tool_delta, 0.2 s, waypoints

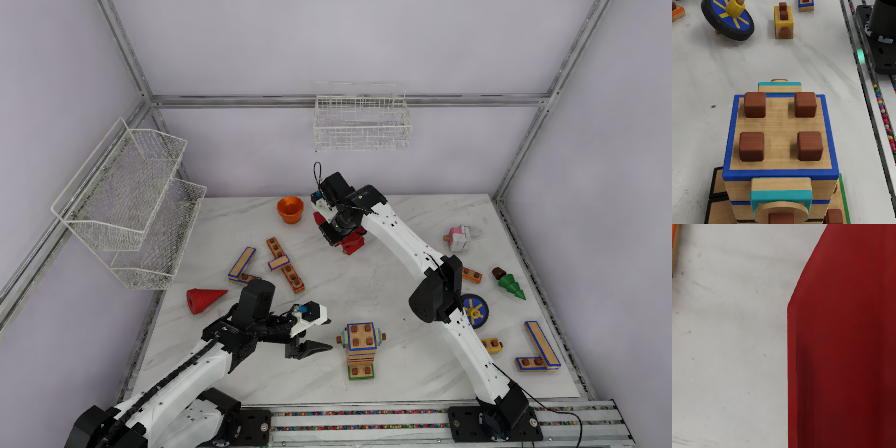R -10 737 584, -28 90 33, 75 -1 66, 3. L -18 727 288, 92 40 6, 7 -1 -100, 55. Camera 878, 0 76 65, 100 0 0

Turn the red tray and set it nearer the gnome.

R518490524477511524497 L500500500500500500501
